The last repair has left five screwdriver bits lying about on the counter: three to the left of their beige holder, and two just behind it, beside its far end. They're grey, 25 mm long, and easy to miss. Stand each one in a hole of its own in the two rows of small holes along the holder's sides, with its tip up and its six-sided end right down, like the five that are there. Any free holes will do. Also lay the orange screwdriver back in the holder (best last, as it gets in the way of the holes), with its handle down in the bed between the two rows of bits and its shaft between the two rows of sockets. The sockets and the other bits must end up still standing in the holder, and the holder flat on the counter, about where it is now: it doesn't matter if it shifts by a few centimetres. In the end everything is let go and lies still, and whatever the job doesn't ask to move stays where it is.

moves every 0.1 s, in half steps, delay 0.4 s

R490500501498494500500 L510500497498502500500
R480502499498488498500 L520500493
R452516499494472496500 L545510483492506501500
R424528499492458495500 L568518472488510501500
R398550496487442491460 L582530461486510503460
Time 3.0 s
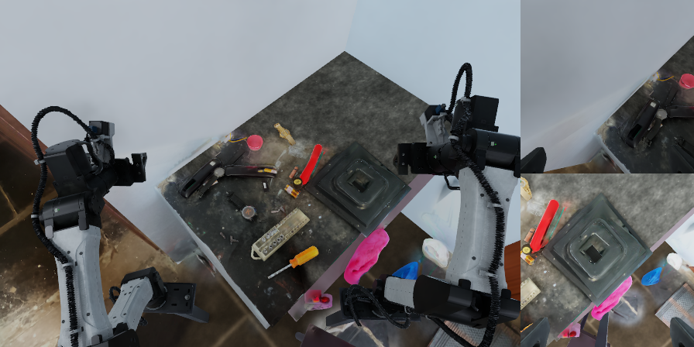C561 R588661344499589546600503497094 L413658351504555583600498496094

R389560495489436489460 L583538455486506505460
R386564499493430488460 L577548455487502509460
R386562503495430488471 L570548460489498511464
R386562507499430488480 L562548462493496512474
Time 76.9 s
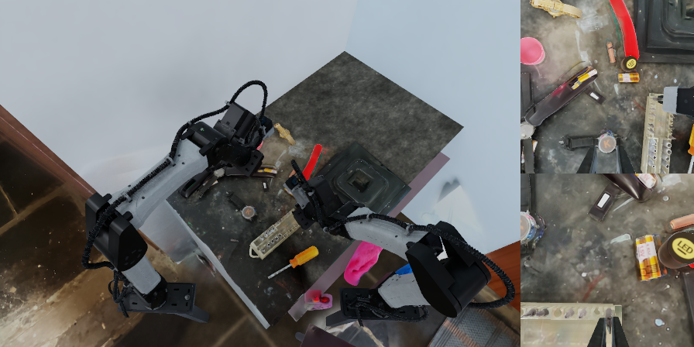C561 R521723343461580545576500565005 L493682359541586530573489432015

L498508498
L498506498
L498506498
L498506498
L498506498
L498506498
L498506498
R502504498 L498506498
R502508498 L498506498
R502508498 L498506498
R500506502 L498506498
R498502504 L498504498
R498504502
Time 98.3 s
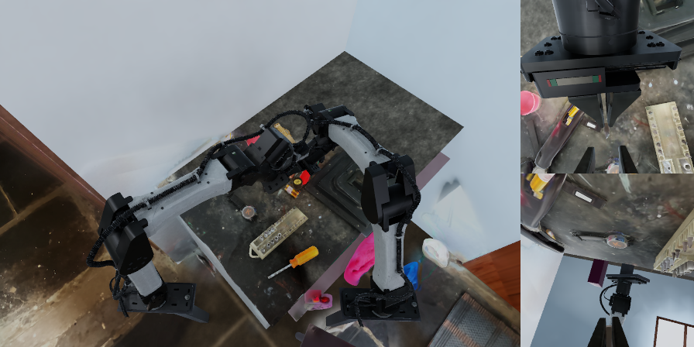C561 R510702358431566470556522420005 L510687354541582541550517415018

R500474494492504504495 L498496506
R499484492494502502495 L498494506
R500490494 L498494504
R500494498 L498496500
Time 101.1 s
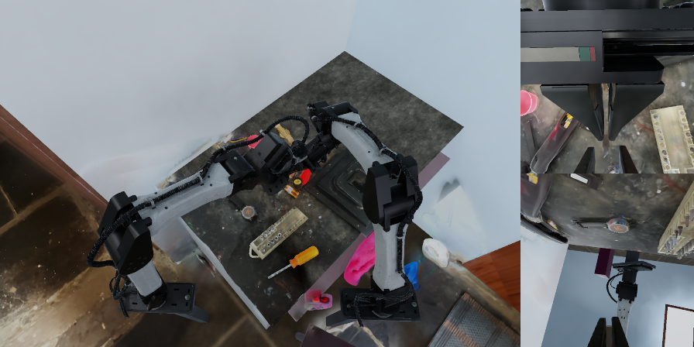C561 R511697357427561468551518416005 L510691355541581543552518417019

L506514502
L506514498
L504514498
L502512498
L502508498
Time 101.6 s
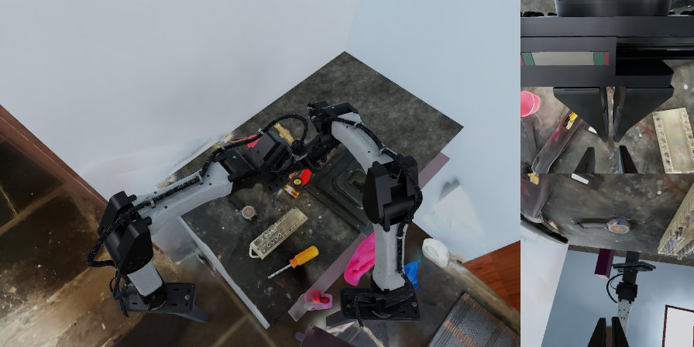C561 R511697357427561469551518416005 L510691356541580544553518417019

hold
hold
hold
hold
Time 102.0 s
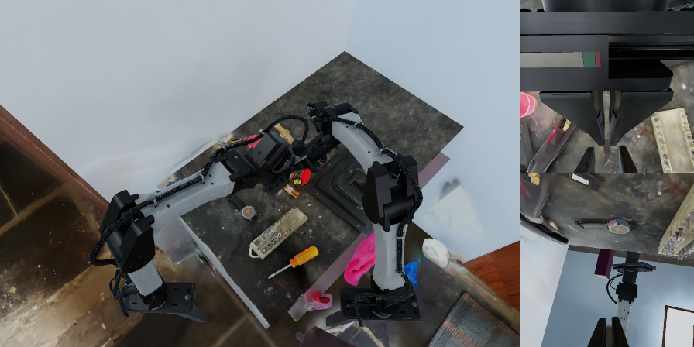C561 R511697357428561469551518416005 L511693356542581542552517416019

L500500500500500502481
L498500500500500502481
L498498502502500502494
L498498500502500500495
R500500500500500500514 L498500500500500500495
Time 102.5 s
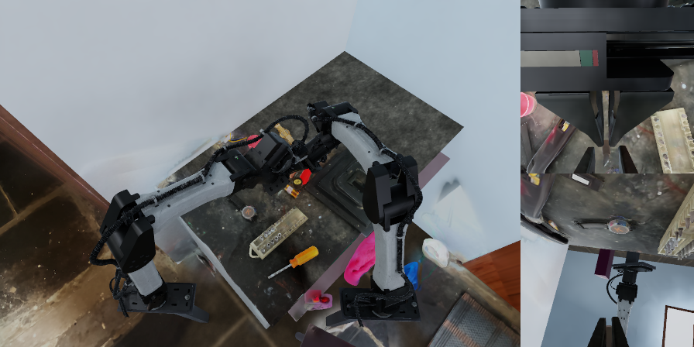C561 R511697357428561469551518416005 L511693356542581542552517416012

R500500500500500500510 L498500500500500500495
R500500500500500500508
hold
hold
hold
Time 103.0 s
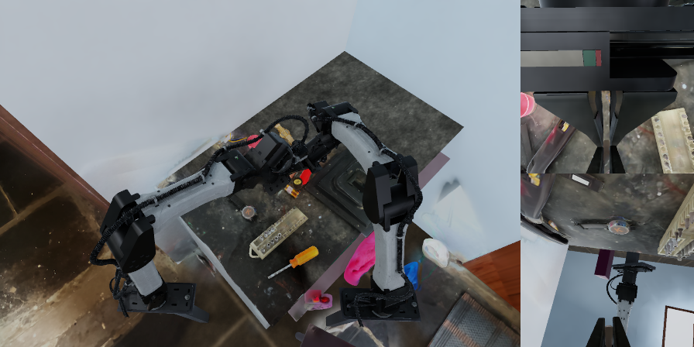C561 R511697357428562469552518416011 L511693356542581542552517416005

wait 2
R502500500
R504498502
R506496504
R510496505
R514494507
R519492509
R526492502500496500500
R532496494502490498500
R550504471510478495500
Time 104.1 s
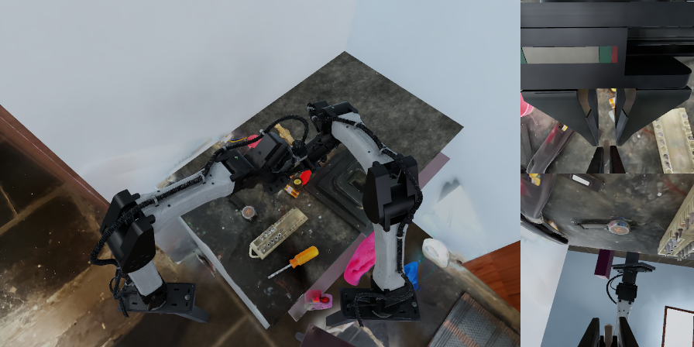C561 R511697358428562469552519416015 L511693356541581542552517416005

R565506452520466495500
R582510429530450494500
R591508410536438494500
R590508402540430496500
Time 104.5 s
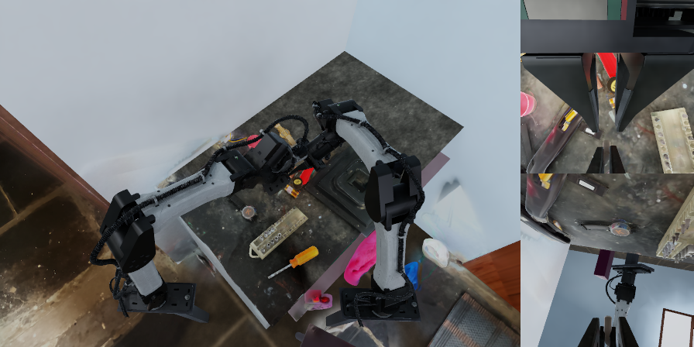C561 R514696359428562470553523418015 L511693356541581542552517416005

R586510398542424495500
R580512399542420495500
R576514403540416497500
R570514405540414497500 L500496500
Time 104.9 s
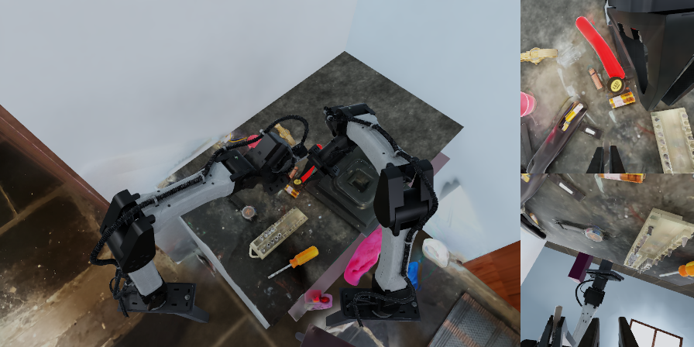C561 R525698351435569467569534436015 L511693356541581542552517416005

R566516406538414498500 L500494498
R560516408536414498500 L500490498
R553516413538412500500 L500486496
R545518421538410500500 L498482496
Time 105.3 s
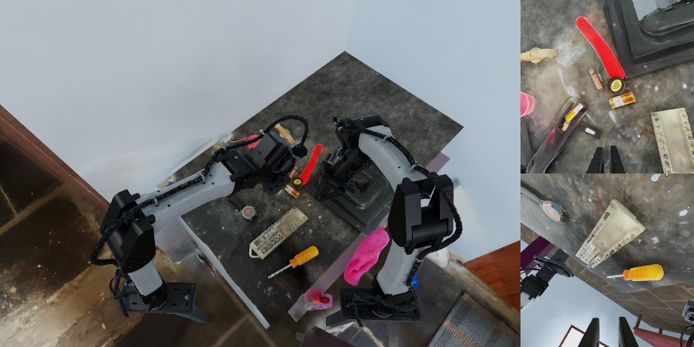C561 R535699337449578464586545475015 L511693356541581542552517416005

R537520424538406500500 L498478494
R528520430538406502500 L503476484500498500495
R524520434536406502500 L506474476500496498495
R518520437534406502500 L525498454496492492495
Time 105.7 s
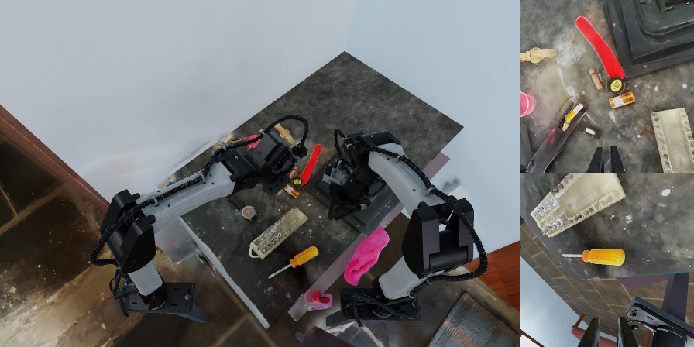C561 R544700322463586464587545518015 L510693356541581542552517416005

R514520439534406500500 L540522435493488488495
R508522441532408500500 L555558416491484485495
R505520446532410498500 L563580418491480481495
R497520450530412498500 L564580438495476476495
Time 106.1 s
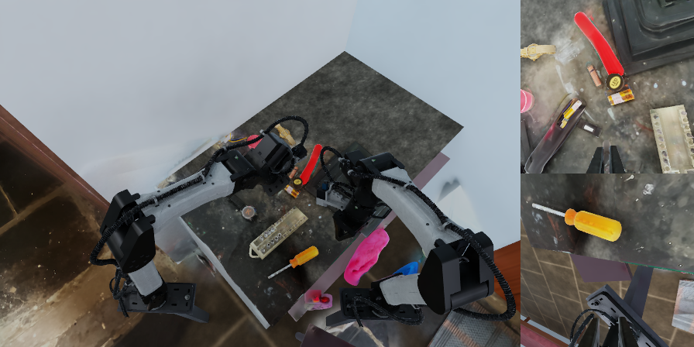C561 R547702310477592468568538562015 L510694355541582541553515417005

R491520452530414496500 L565580458498474474495
R485520457528418496500 L557576478501476478495
R482518461528422496500 L547572487501480484495
R476516469526430496500 L536548500503484488495
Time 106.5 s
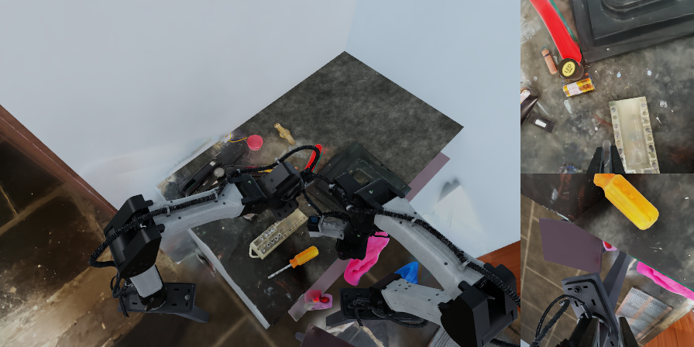C561 R548704298488597477530525592015 L516706339542584534555506417005

R472516474526436496500 L531528508507488488495
R471514484522450497500 L523512509507490492495
R471514490520458497500 L514508507508492496495
R478512499516472497500 L512506505506494498495
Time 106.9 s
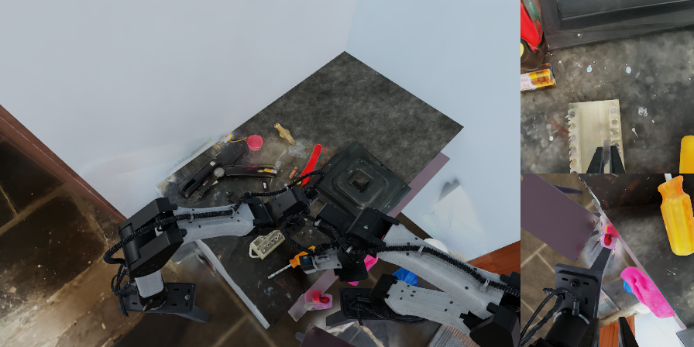C561 R545706289496599487486512598015 L522720332545583534561499421005

R482512501514480495500 L510508503506496500495
R488512507510490493500 L508510501506496502495
R492510506506494494500 L506510502506496502495
R495510508504498494500 L504510502504496502495
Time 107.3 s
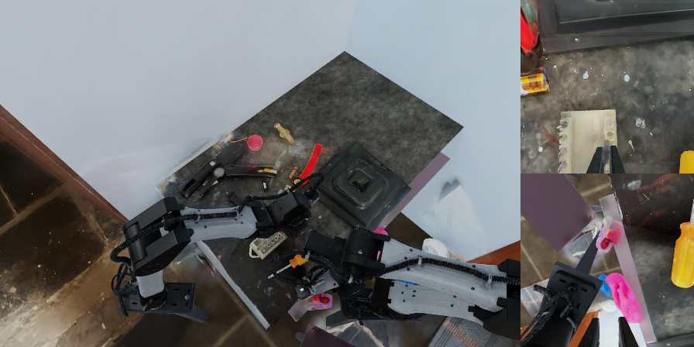C561 R541707284498600496458503591015 L524721333547581535564497423005

R497508508504498496500 L504504504
R497508508504498496500 L502500504
R497508508504498496500
R496508506 L502496500
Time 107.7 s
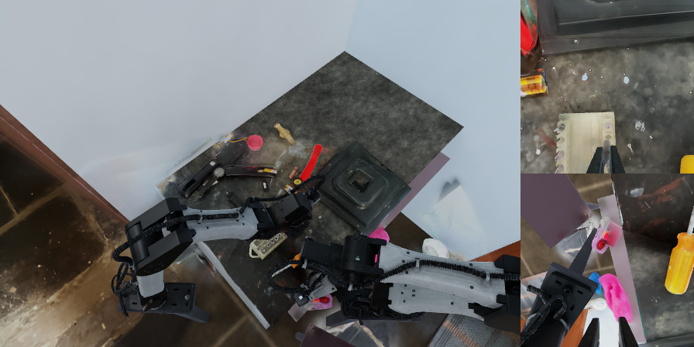C561 R539707283498600499453500588015 L525722333547580537564498423005

R498506504
hold
hold
hold
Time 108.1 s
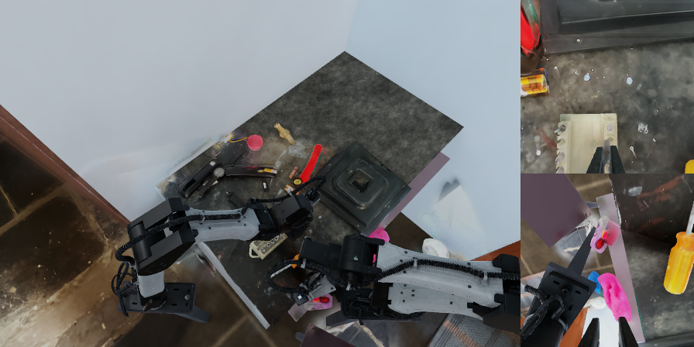C561 R539708284499600500453500588015 L525722333546580539565499424005

hold
hold
hold
hold
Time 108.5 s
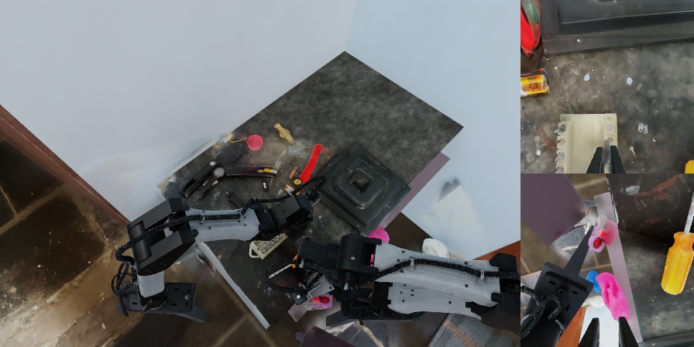C561 R539708285499600501452499588015 L525722333546580539565499424005

L506498500
L508500498
L508504498
L506508500
L504508502
L502508502
L502508502
L500510502
L498512500
L496512500
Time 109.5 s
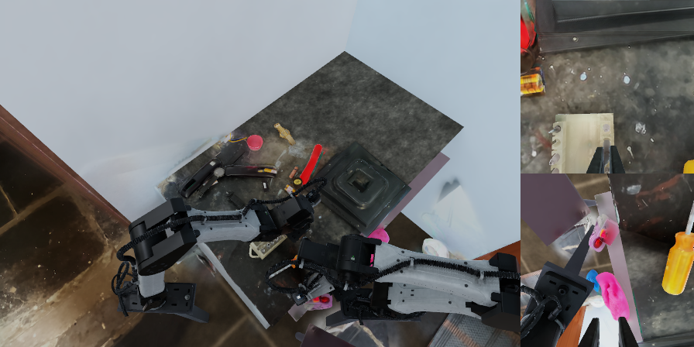C561 R539709285500600501452499588015 L525723333546580538565499424005

L494512498
L492512497
L492514497
L490514495
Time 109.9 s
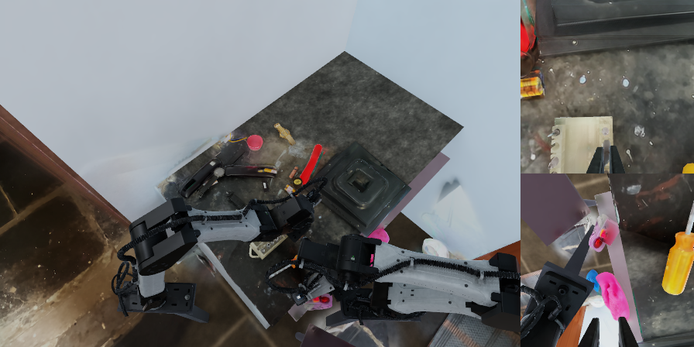C561 R539709285500600501452499588015 L526723333547579539565499424005

L488514495
L488516493
L488516495
L488514495
L490514497
L490514497
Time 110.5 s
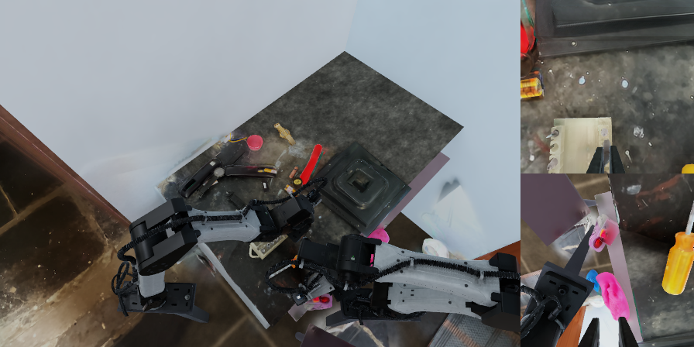C561 R539709285500600501452499588015 L526723333547579539565499424005

L490514497
L490514499
L490514499
L490514497
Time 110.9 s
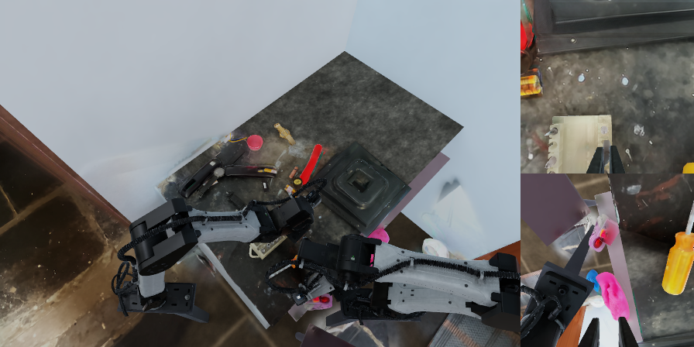C561 R539709285500600501452499588015 L526724333547579539565499424005

L490516497
L490514499
L492512499
L492512497
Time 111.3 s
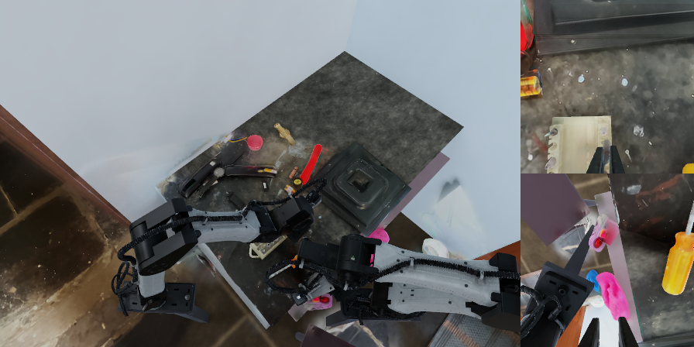C561 R539709285500600501452499588015 L526724333547579539565498424005

L490512497
L490510497
L492510497
L490510497
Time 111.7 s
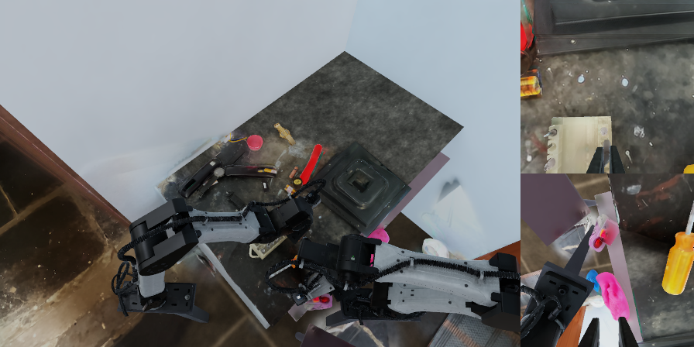C561 R539709285500600501452499588015 L526724333548579539565498424005

L490510497
L492510497
L492510497
L492510497
L490504499
L490500501
L490498501
L490498499
L490500497
L488500497
L488502497
L488502497
L488504497
L488504497
L488506497
L490506497
L490506499
L490508499
L490506499
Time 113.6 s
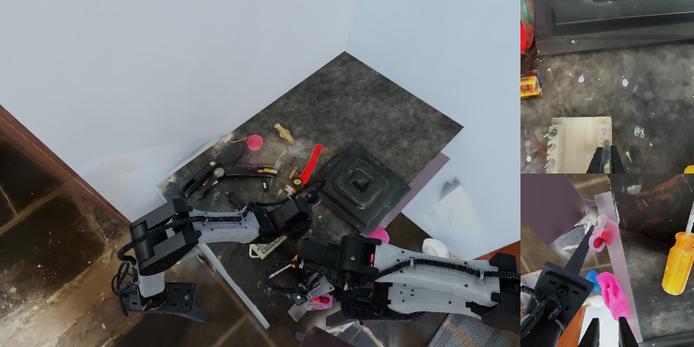C561 R539709285500600501452499588015 L526724333548578539565498424005

L490506499
L490508499
L490506499
L490508499
L490506499
L492506497
L492506497
L492506495
L492506497
L492506497
L504494500
L506494500
L506494498
L506494500
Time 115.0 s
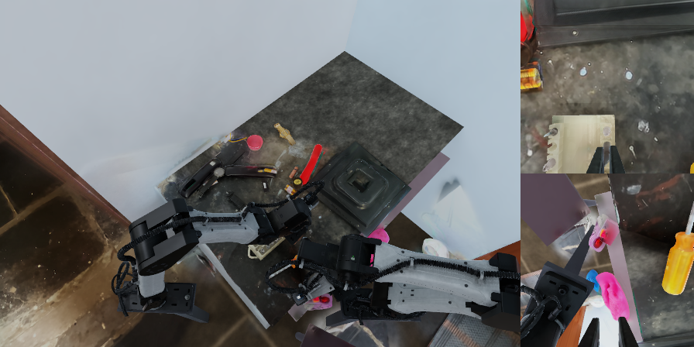C561 R539709285500600501452499588015 L524726332547579539565499424005

L504494500
L504494500
L506494500
L504494500
L504494502
L506494502
L506494502
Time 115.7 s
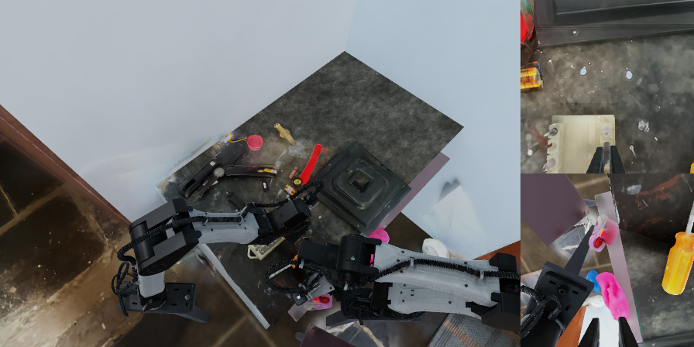C561 R539709285500600501452499588015 L524726332546580539565499424005

L506494502500500500495
L506494504496500502496
L506496504492500506496
L510496503491500509495
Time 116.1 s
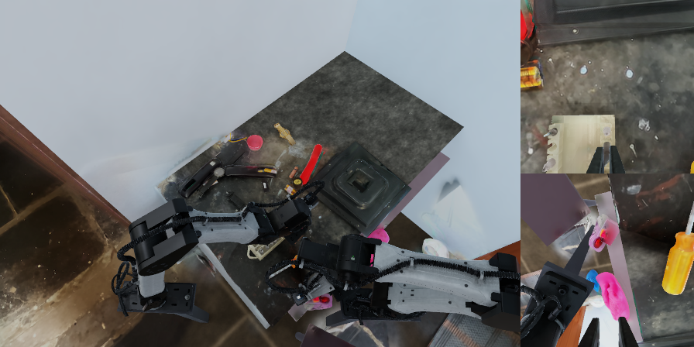C561 R539709285500600501452499588015 L524726332546580539565499424005

L512498505489500509496
L514496507488500507495
L515494509490500505495
L517494511492498502496
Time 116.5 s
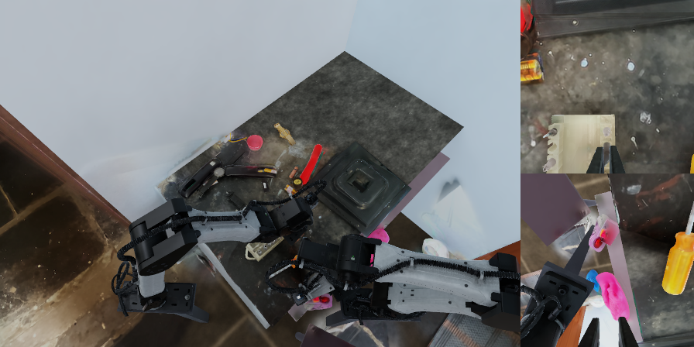C561 R539709285500600501452499588015 L523726331541584536565501424005

L517492513
L519490513498498494495
L519490513499498492514
L521490515501498490506
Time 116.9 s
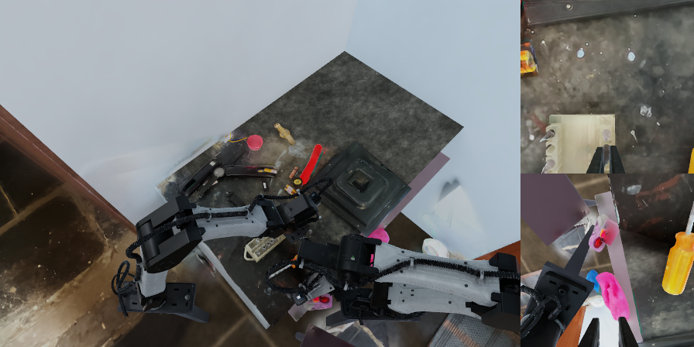C561 R539709285500600501452499588015 L522726331534589531565502424005

L525488516501498488500
L525488516503498488500
L523486515503498488500
L523486513505498490500
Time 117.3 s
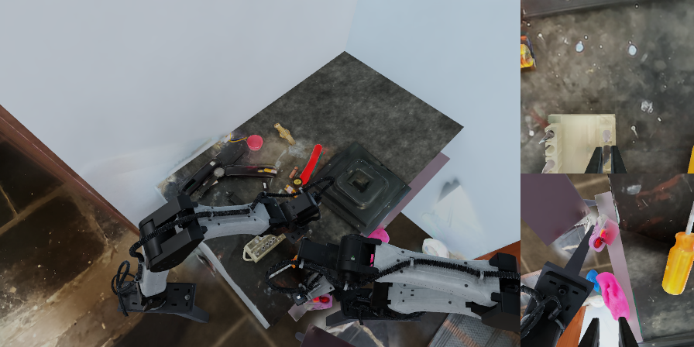C561 R539709285500600501452499588015 L522727330531591528564502424010

L521486511505498490500
L521486511505498490500
L517488509503500492500
L510484505504500494500
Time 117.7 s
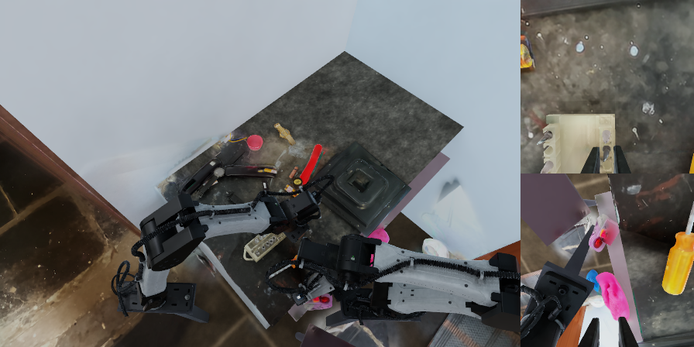C561 R539709285500600501452499588015 L522727331531591527565501424011

L506484504
L502478502
L500472500
L498464498
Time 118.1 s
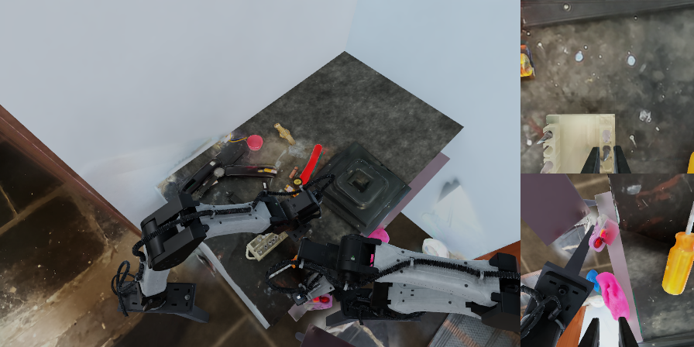C561 R539709285500600501452499588015 L524727332534590528565500424011

L494458496
R493494508 L486452499
R487490517 L476446503500498502500
R465502548 L450438529502492498500
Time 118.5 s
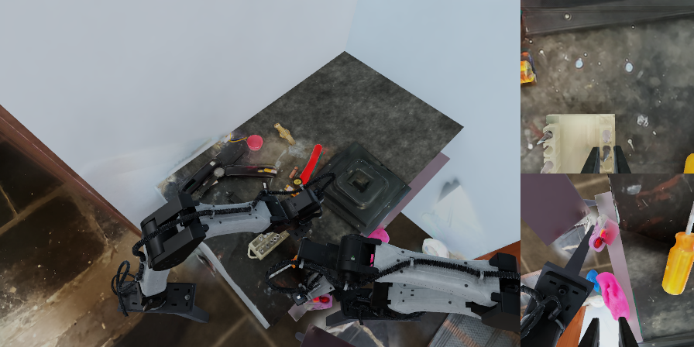C561 R539709285500600501452499588015 L525725332535589529565499424011

R441514578 L423432551502488496500
R420536599502500506529 L395436577504484494500
R404552606507494514529 L375454586506486496500
R410556592509492517515 L371474586506488496500
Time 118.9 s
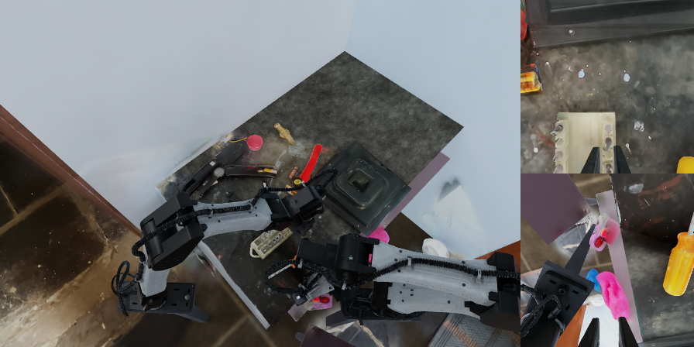C561 R539709285502600500452501587015 L526722334537588530566498425011

R419554579511492521500 L383478587510490493500
R434538558513494521500 L401476580513494491500
R449530545511496517500 L413474576515496491500
R466518532509498513500 L432474558515500491500
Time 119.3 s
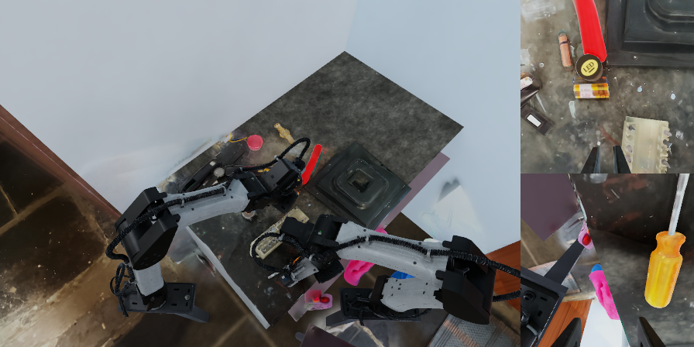C561 R534717296509599495454508589043 L512712351538584539576496435011

R477512523507500510500 L443476548514502493500
R485508519504502508500 L463482522512504495500
R489506517504502506500 L476484507510506497500
R491506517504502504500 L489488491506508500500
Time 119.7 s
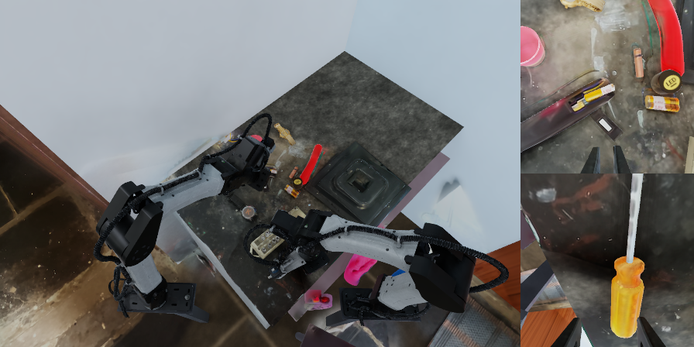C561 R527724302504600498451503587043 L495710368537580547583495444011

R491506515 L493490484504508500500
R491506513 L493490482502508502500
R495504510 L493492480502508502500
R498502506 L493492480500508502500
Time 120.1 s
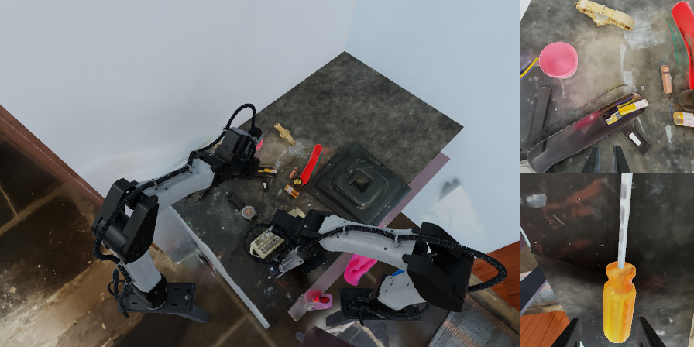C561 R525724303502600499451502587043 L489708376537577552584496446011

R500500504 L493492480500506502500
L493492482
L493498486
L495506488
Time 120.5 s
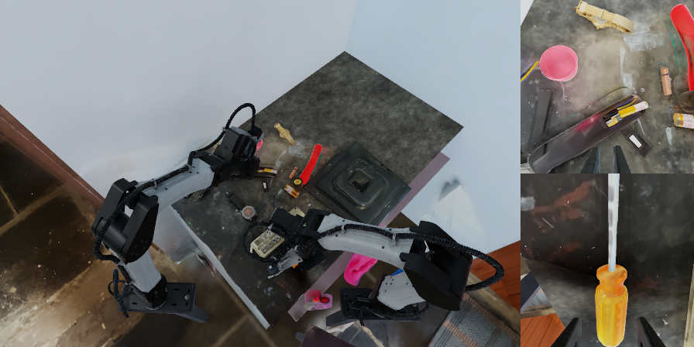C561 R524725304500600500451500587043 L489708376538576553584496446011

L496510492
L496510494
L498506496
L498506496
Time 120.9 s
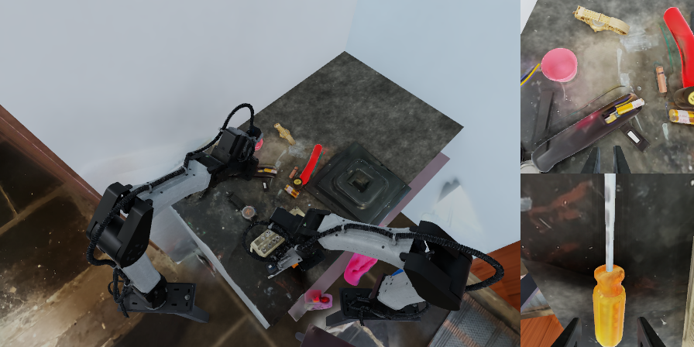C561 R524725305500600500452500587043 L489706375539575553583496444011

L498504496
L498504498
hold
hold
